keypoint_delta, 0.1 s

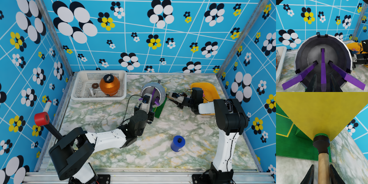R 243 835 619, -71 41 57, 36 -48 80, 28. L 71 666 463, 35 12 93, 94 -3 -35, 25. Camera 876, 2 78 62, 100 -2 0

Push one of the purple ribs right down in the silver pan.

R500500500502498504498502497 L500500500496501501504500498
